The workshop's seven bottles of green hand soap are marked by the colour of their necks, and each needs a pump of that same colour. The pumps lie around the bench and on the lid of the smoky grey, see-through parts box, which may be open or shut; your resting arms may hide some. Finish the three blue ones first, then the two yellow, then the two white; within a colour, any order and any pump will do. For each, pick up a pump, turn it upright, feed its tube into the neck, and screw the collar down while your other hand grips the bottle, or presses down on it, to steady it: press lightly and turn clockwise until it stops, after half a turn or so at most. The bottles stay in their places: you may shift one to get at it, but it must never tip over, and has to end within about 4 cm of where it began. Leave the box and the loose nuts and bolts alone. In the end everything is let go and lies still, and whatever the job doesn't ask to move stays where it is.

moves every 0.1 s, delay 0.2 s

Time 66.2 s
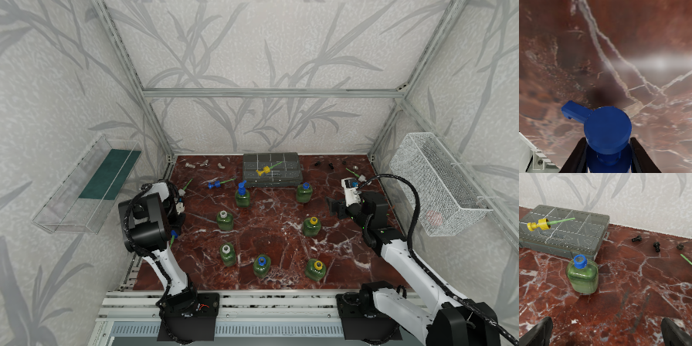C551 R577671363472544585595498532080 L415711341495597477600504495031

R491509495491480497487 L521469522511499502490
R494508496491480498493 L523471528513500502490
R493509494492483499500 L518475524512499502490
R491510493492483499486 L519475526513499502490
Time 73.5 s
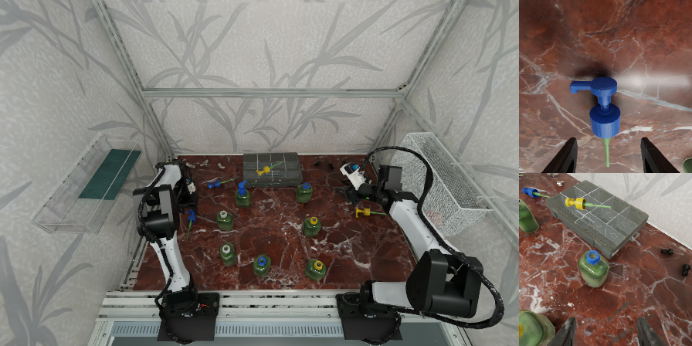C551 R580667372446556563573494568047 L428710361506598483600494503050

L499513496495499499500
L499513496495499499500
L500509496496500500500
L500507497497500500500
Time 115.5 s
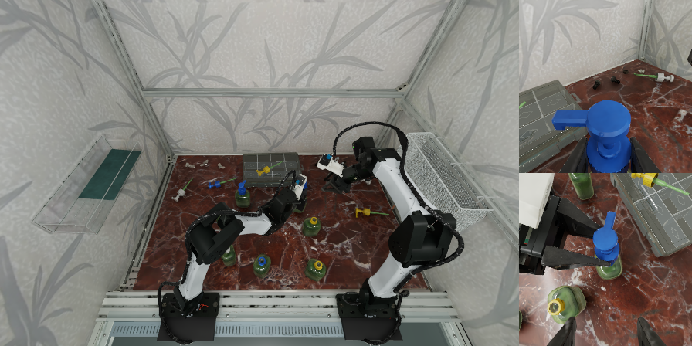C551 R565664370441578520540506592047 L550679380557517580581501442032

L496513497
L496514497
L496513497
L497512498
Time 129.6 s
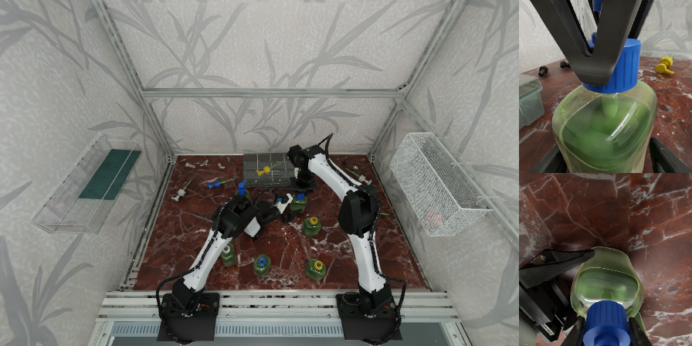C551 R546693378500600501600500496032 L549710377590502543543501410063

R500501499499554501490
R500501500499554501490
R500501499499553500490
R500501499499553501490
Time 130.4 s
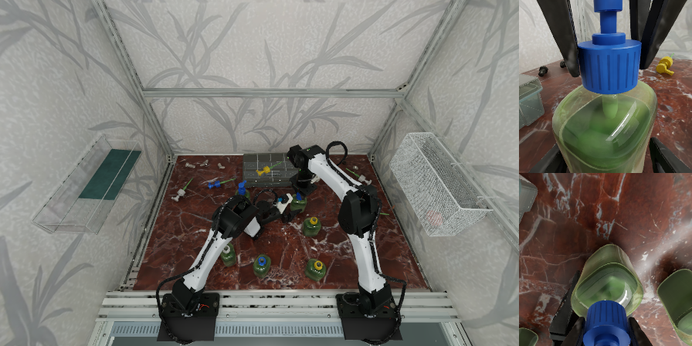C551 R547693379501600500553500415032 L549710377590502543543501410063

R499500500499546501490
R499500500499538501490
R499500500499526501490
R499500500499516501490
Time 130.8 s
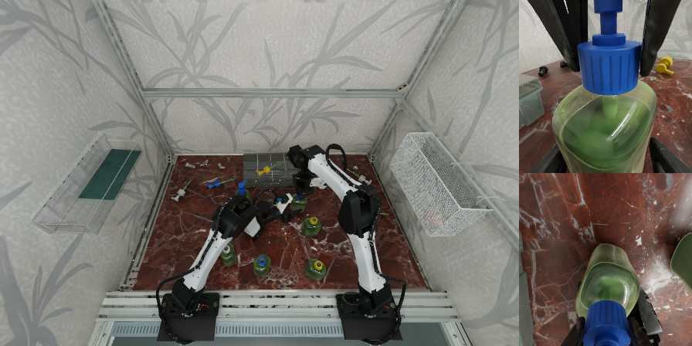C551 R547693379501600500516500401032 L549710377590502543543501410063

R499500500499510501490
R500500500500500500490
L500500500
hold
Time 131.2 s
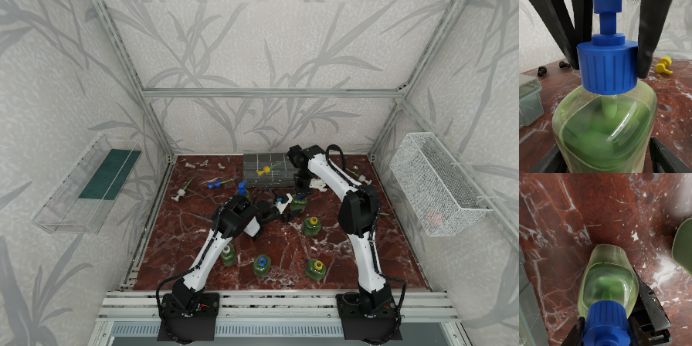C551 R547693379501600500505500400032 L548710377591502542542501409063

hold
R500500500500501500527
R500500500500501500527
R500500500500501500519
R502496500
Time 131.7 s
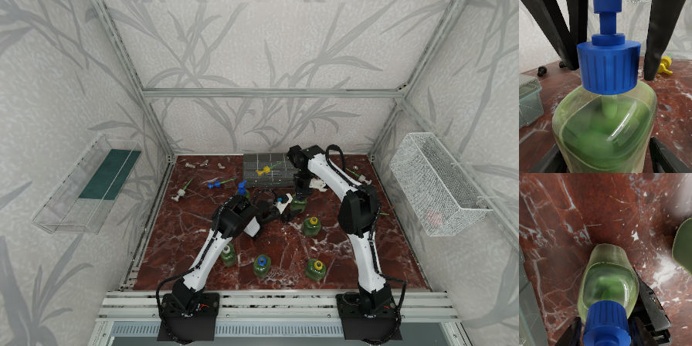C551 R547694378501600499506499400057 L548710377591502542542501409063

R502494501
R502494501
R501480502505500502500
R500466504509498504500
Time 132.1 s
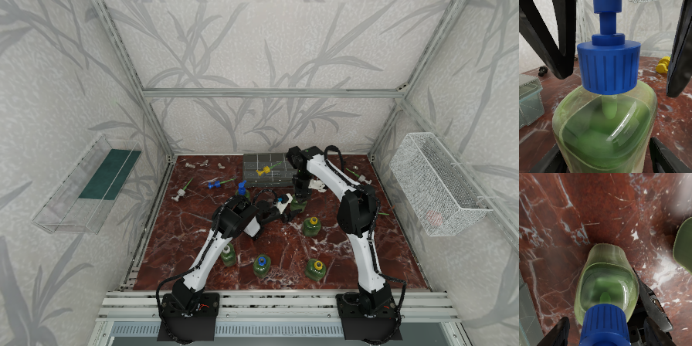C551 R546695378501600499506499400057 L548710377590502543543501410063

R497452504513495506500
R495439504517492509500
R494444503516492508500
R492447500516487508500
R490451496515482507500
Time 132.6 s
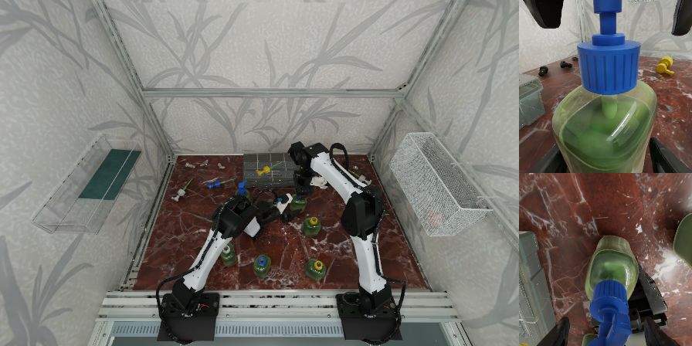C551 R546683379495599510508510401057 L548710377590502543543501410063

R489457493515476506500
R489457493516473505500
R489462492515471504500 L502496502
R488466493515470504500 L503491504
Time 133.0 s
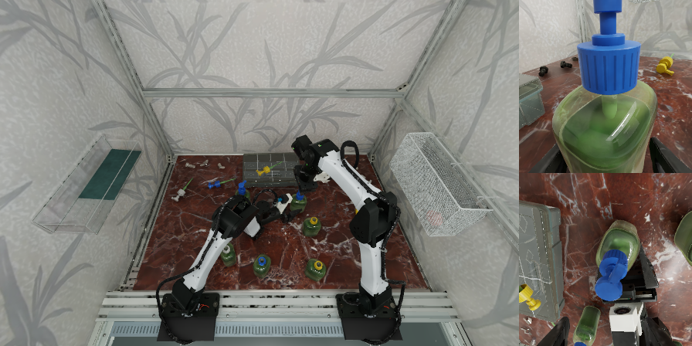C551 R544673376488598517524520405057 L548710377590502543543501410063

R488471492514470503495 L506491508
R488473491514470503495 L509491512
R488472491515469504500 L511491516
R488472491515469504500 L512491518
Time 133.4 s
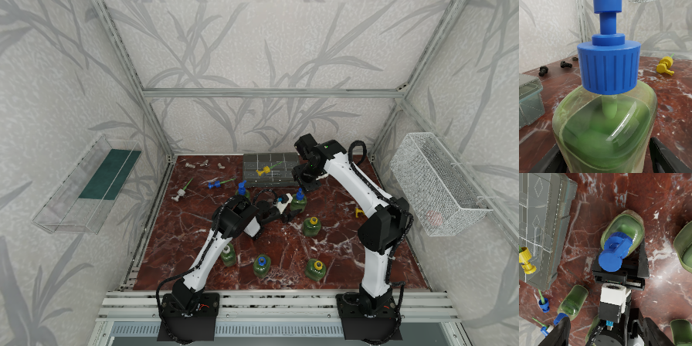C551 R542668372482596521547527416053 L549710378590502543543501410063

R488472492515469504500 L513491518
R487473492515469504500 L513491518
R487475491515469504500 L512491518502502498490
R487476489515469504500 L511491518502502498490
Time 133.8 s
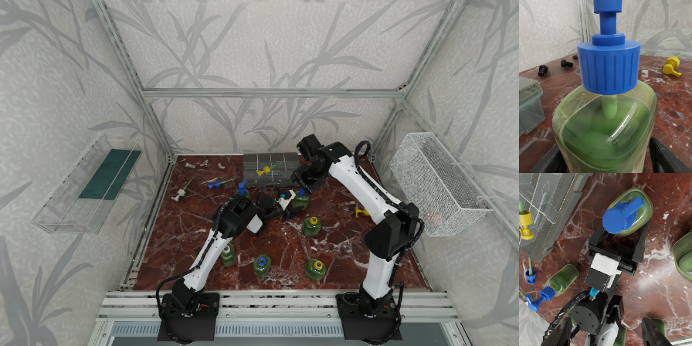C551 R540664368474594521567533433053 L552709382590504543543500410063

R487476489516469504500 L511491518503501498490
R488476490516471504500 L509492516503501498490
R489477494514476504500 L508492512503501498490
R490478496513479505495 L506495510502501498490
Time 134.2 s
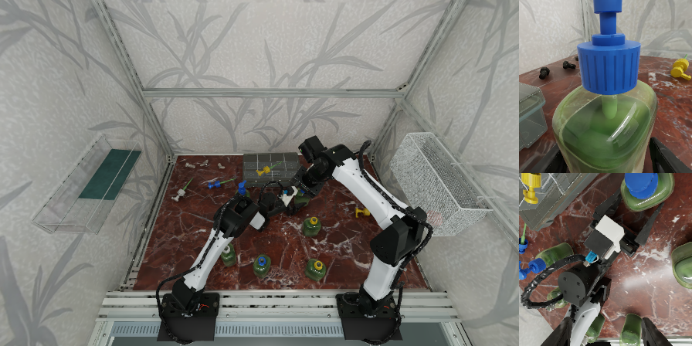C551 R538662364468593520581538455053 L555709387590504543543500410063

R490480496513481505495 L505497509502501498490
R491480495513481505500 L505500509502501498490
R491479496512483505500 L504501508
R493479497512485504500 L503501506
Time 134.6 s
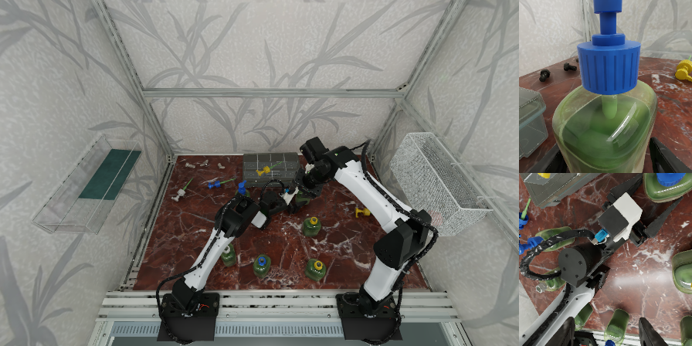C551 R537662361464592518587540471049 L556710389590503543543501410063

R495482498511486503500 L502500505
R496483499510489503500 L501500504
R496483500509492504500 L501500504
R496484500508495504500 L501500503
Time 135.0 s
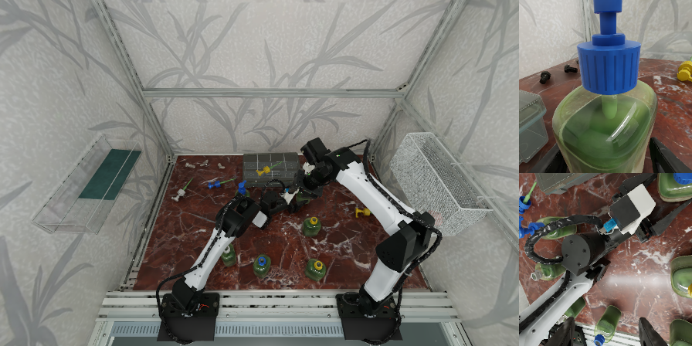C551 R536661360463591518590541482049 L557710389590502543543501410063

R495484501508496504500
R495483502508496505500
R495483503508496505500
R496485503507497504500
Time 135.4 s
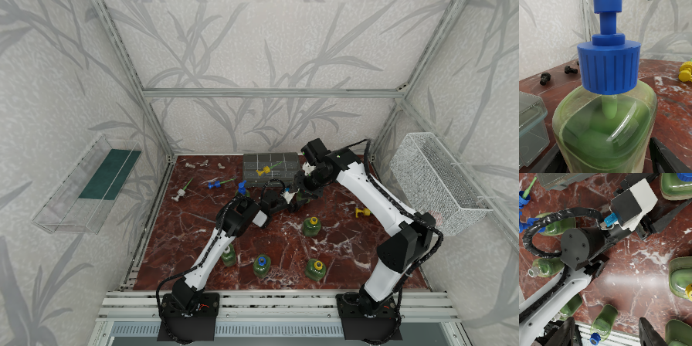C551 R536661359462591518590541485049 L557710390590502543543501410063

R497490502504498503500
R497496502
R498500501
hold
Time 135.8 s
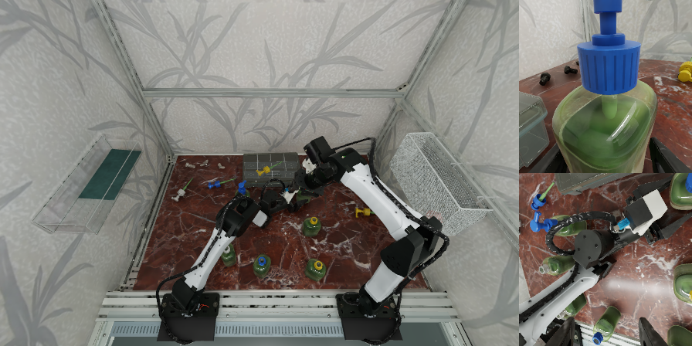C551 R535657360458588522589545489049 L557710390590502543543501410063

hold
hold
hold
L500500500500500500528
L500500500500500500528
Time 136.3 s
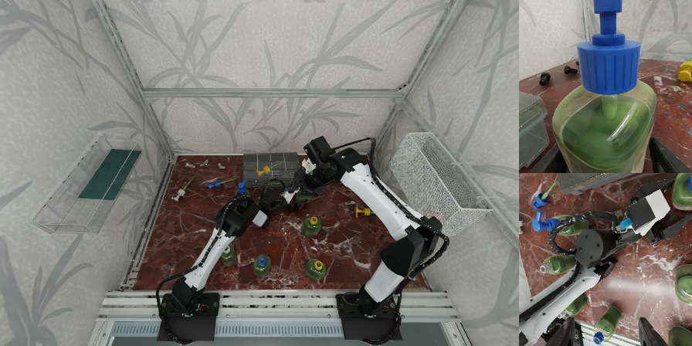C551 R535657360458588522589545490049 L557710390590502543543501410063

L500500500500500500522
hold
hold
hold
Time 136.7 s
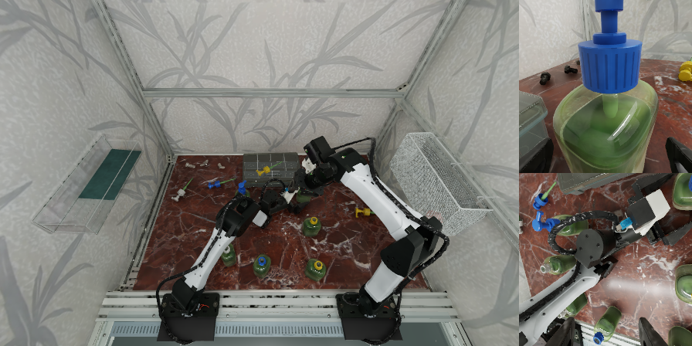C551 R535657360458588522589545490049 L557710390590502543543501410090

R496498505507504500500 L498485499504501497500
R492495509513507499500 L497469498508502495500
R487497505520509499509 L489466493509503494500
R486494499524510499509 L483464488509503494500
R485495490527510500514 L474470486507500497500
R482495486529509500509 L469475489505497499500
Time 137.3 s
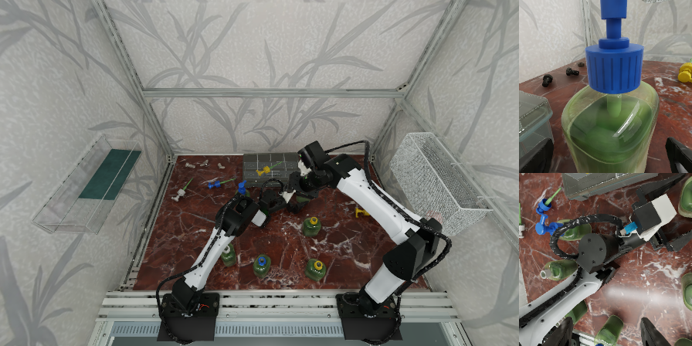C551 R530659357460586532590544494057 L554709390591500542542502409090

R488495492524509501505 L475475494506497499500
R488497492524509502510 L483478491503497503496
R488498491524509502510 L489480485500497506500
R492499490522509502505 L492481484498498507500
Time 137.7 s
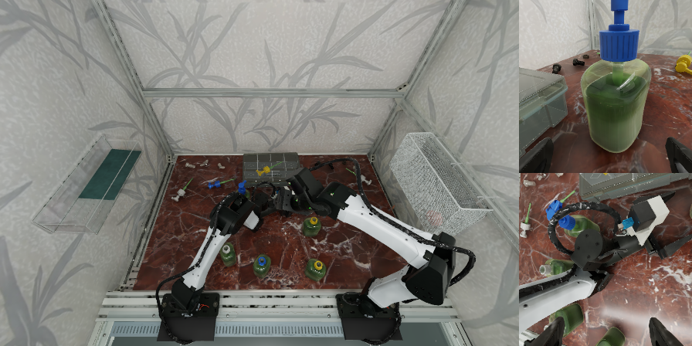C551 R523661349462578550590543503070 L545711387589504545545501411089

R488500487522507502509 L494465492500499506491
R489502489523508502509 L497453497502501506491
R492504489522507501506 L497449499502501505495
R491504485523506501508 L493449502502501506493
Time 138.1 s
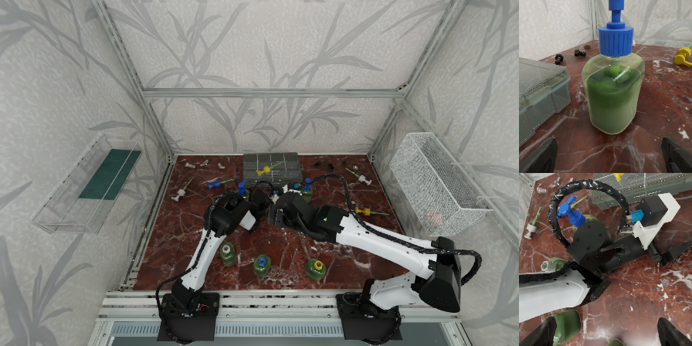C551 R517667340463569562591539512083 L542707384588513546546500411078

R492503484524506502508 L486457506500501507493
R494501485522506502500 L484468507499501508500
R495501483523506503500 L481467510499502508494
R495503482524506503500 L481463511499503507494
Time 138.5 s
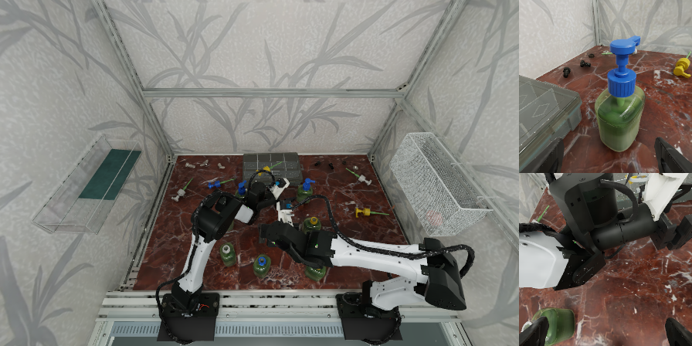C551 R512673329462558572592532522091 L539696387586519547547503412072

R497506484522506502500 L484462508500504505500
R498510482522506501500 L481462510501505505494
R500509481522506501500 L479466509500506506494
R503508482520506501500 L480470507500506506500
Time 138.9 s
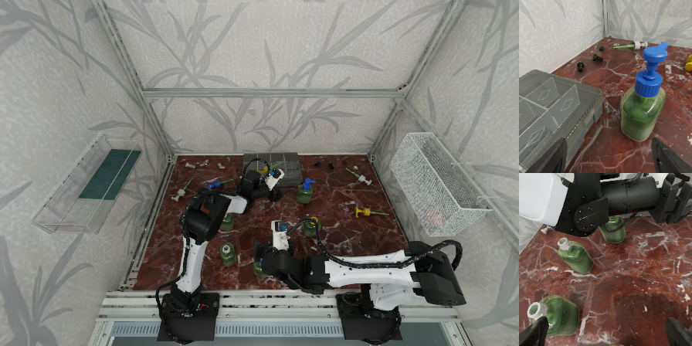C551 R508676320460544580591529530091 L532690393585526547547503412064

R505510480520506501500 L475472509499506506493
R507511480520506501500 L472473509499507506494
R509510482518506501500 L475474507500507505500
R511512482517505500500 L472474506501507504495
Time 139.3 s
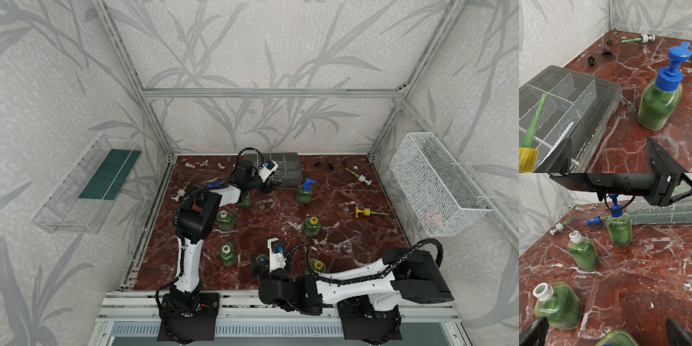C551 R506682311458531585590522537091 L523687400583533544546503411055

R514510484516506501500 L471476503501508504495
R515514483516506500500 L469476504501509504500
R515517484514505499500 L465477505502508503500
R514518488512505499500 L464482503502508503500
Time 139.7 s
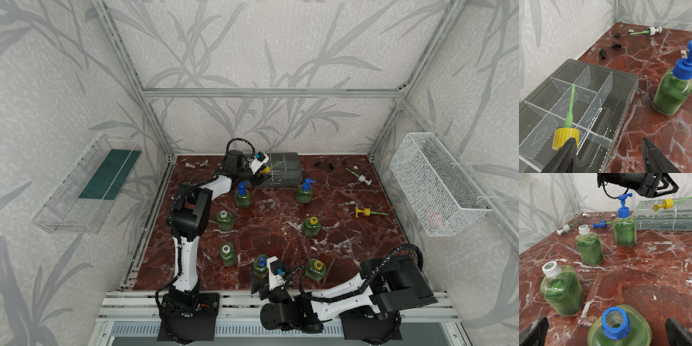C551 R505689302456520588590515542091 L511683406582538542544505410051

R514518490510505500500 L464491500501508503500
R513512495508505500500 L478496496500507502500
R514513496507505500500 L477501495500507502500
R514514497507505499500 L474505494500507502500
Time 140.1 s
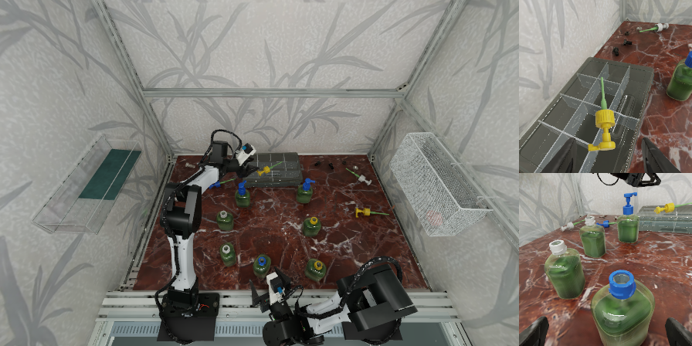C551 R506696296455514588589510544091 L497678411582539543543510410051

R513519496507504498500 L467505495500507502500
R513515498506504498500 L475501495501506501500
R514512501506504498500 L474502493501506501500
R514510502505504497500 L475504490501506501500
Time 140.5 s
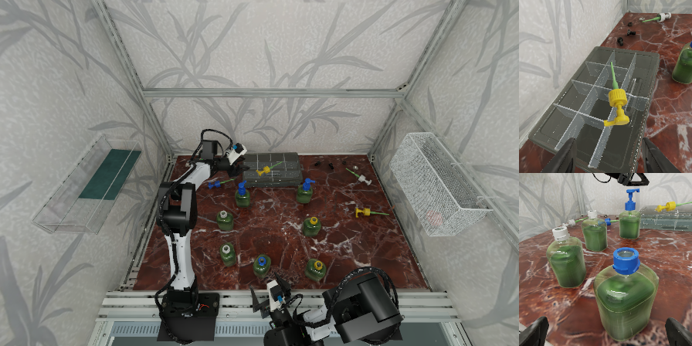C551 R506701293454511588589508545091 L488680412581541542541511410051

R515515502506503494500 L470506490501506501500
R515512503505503495500 L477505490500505500500
R514507504505504496500 L475506489501505500500
R514502505504504497500 L475507487501506500500
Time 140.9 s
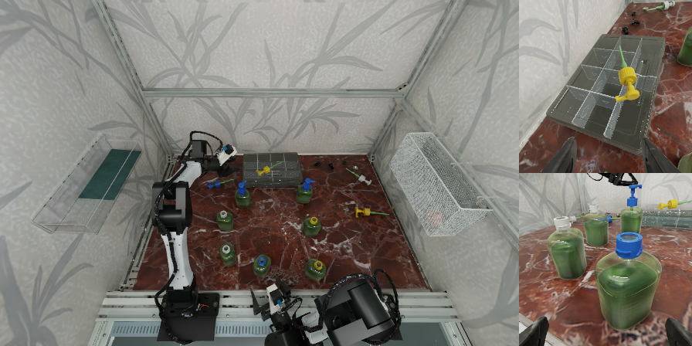C551 R506705292454511588589505546091 L475682413579544543541514410051

R513501505504504498500 L471509487501506500500
R513501505504504498500 L479506488501505499500
R513501506504504498500 L477509486500505499500
R512501505504504498500 L478510484500505500500
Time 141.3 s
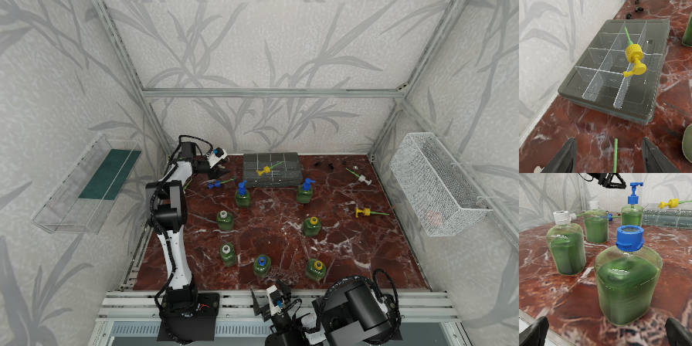C551 R507705292454511588589504546091 L465685412578545543540517410051

R508500503503503499500 L473514483500505500500
R504500502 L480511485500504499500
R502501501 L480512486499504498500
L483513486499505498500
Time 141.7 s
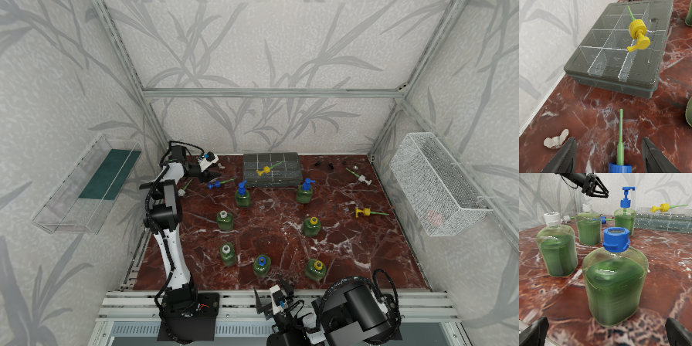C551 R510705293457508590590502543091 L453691410576548544540519410051

L483515486498505497500
L488512486498504497500
L495512489497504496500
L503510493498504495500
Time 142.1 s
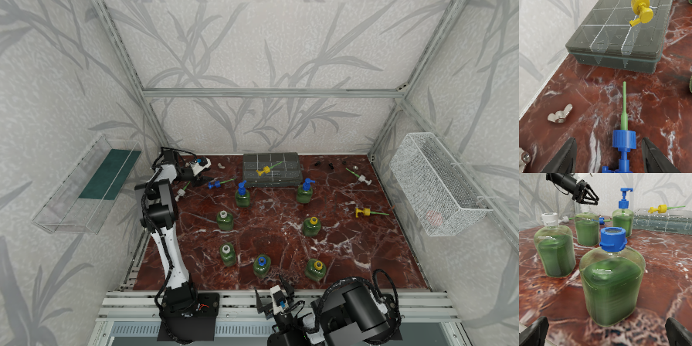C551 R510705293457508590590501543091 L444697408575550543539520410051

L507510495497504494500
L507510495497504494500
L507505496498503494500
L508502495498503494500
